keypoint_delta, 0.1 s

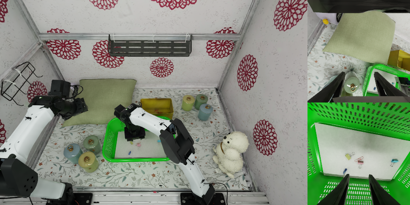R -89 779 429, 4 100 5, 98 -4 17, 43. L -370 628 505, 2 84 55, 91 -24 33, 70. Camera 861, 0 75 67, 100 -1 0

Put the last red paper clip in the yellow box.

R513506501480496482465502540 L500500500505499501496501498
